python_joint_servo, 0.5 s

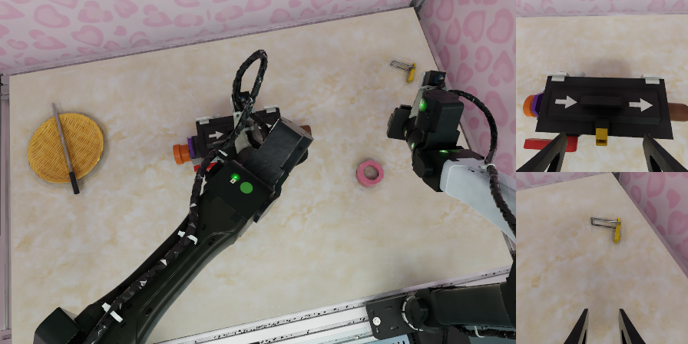R joints -8 96 45 10 12 8, 419 -404 81, 69 -32 -65, -39 -92 3, 28. L joints -50 115 99 -41 -33 -42, 388 -24 170, 69 1 -73, 1 -100 0, 70. Camera 156 3 767, 27 -6 -96, -21 -98 0
right.servo_j([-0.145, 1.676, 0.783, 0.183, 0.208, 0.134])
right.gripper.move(0.028)
left.servo_j([-0.879, 2.010, 1.719, -0.724, -0.567, -0.727])
left.gripper.move(0.070)

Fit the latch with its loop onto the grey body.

right.servo_j([-0.175, 1.983, 0.886, 0.596, 0.308, 0.139])
right.gripper.move(0.026)
left.gripper.move(0.069)
